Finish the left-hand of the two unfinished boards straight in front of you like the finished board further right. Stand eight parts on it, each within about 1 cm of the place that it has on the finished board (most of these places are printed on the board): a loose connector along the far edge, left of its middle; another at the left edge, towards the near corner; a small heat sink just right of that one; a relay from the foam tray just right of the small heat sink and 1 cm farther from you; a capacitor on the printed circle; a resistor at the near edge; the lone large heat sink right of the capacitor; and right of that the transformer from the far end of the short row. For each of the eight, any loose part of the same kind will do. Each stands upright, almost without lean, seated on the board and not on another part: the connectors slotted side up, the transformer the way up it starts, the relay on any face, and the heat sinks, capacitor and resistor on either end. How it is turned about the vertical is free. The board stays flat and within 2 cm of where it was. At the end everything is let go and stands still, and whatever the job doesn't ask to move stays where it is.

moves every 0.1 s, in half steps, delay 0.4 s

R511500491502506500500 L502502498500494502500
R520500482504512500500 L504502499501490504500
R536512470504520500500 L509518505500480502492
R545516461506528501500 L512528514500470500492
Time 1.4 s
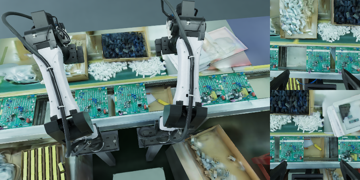C561 R538640374493588547599501514092 L437640362495588547599498514092

R563532449504540502500 L517556524495456493487
R578544441502548502500 L518578534491442491491
R589558431501556506500 L523598541489428489484
R594564425501560508500 L527610546487418488488
R598570422501562506500 L529614544487410488482
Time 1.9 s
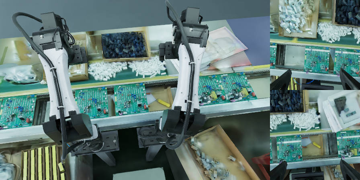C561 R543644370497588546600501503092 L440644364492589546598498521082

R600572422501562506500 L529612544489406489487
R600574422501562506500 L528598552495406489482
R602576424499560508500 L529586560501408488488
R603578418497562506500 L533582555500414486485
R606580412495564505500 L540578553500420484491
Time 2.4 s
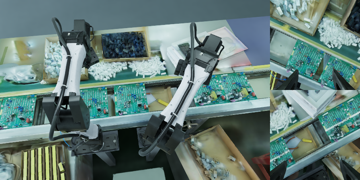C561 R568660352517590541589503455092 L448668374482594529578496562052

R604582410495566505500 L536566549502430486485
R604582408495566505500 L533558544503436488489
R600586408495570507500 L528550538503448490494
R596590407495572507500 L524544535505458493500
R590596408495576507500 L518554520501472494500
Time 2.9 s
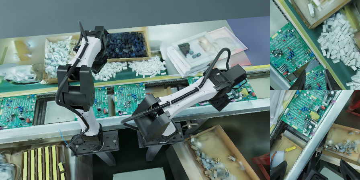C561 R592677334531591527558505419092 L455688382478597511538498592027

R586602408495580509500 L513566508499484496500
R579610415503570508490 L502564498496492498500
R574616423511558507490 L495562489490496497500
R574612427516548502483 L495546493492498497500
R579610431518542500487 L498534498
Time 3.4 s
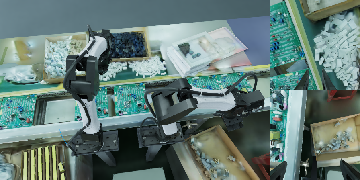C561 R613694318537592511520504402092 L457697387479598507516497599021

R568618438520538500482 L499524496
R563620445522534501488 L498520498
R556614453522532499485 L496516498
R552608456522530499490 L498516498
R545596461520528499482 L498516498
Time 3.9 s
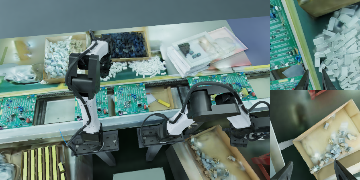C561 R630719301537593502483508402067 L458705386480598505514498599021

R543586465519526496486 L496516498
R538572472517522496493 L496516498
R533566478516520498500 L498516498
R528560483512512498500 L496514498
R528556487507504495500 L498516498
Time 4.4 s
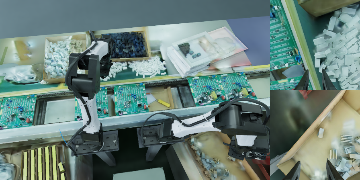C561 R639745290536593504463518409040 L458705386480598505514498599021

R523550497502502496500 L496516498
R520546502498502498500 L496516498
R512536503498504500500 L496516498
R502528502498504502500 L498514498
R503516504 L498514498
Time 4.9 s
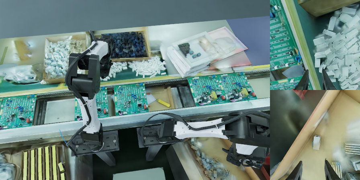C561 R643759286536593505455522414036 L458705386480598505514498599021

R510508503 L498512498
R512504503 L496510498
R512504503 L496510498
R512504503 L496510498
R512504503 L498506500
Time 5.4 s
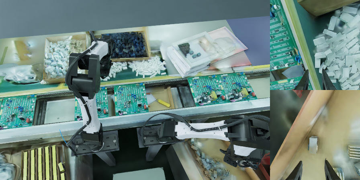C561 R642765286534594505453522415036 L458706386480598504514499599021

R512504503 L498506500
R512504503 L498506500
R512504503 L498506500
R512504503 L498506500
R510502503 L498506500
R506500503 L498504500
hold
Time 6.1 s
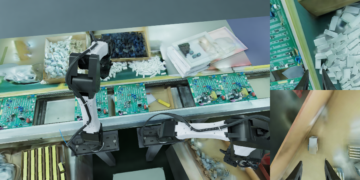C561 R642765286534594505453522415036 L458707386480598504514499599021

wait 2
R504502500 L499498506502502500500
R506504501 L500498512
R506508501500502500500 L500496516504502499500
R506508501 L500494520
R506510501500504500500 L498494518
R508510501 L498498514
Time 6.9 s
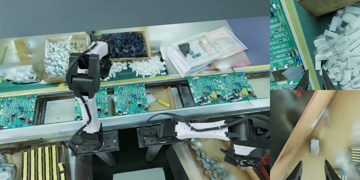C561 R643766287535593504453522414036 L457707386481598503513499599021

R508512501500504500500 L499502510504500500500
R508512501502504500500 L500508502500500500500
R506512501500506500500 L498512498
R504514500 L499512496
R502516500 L499510496
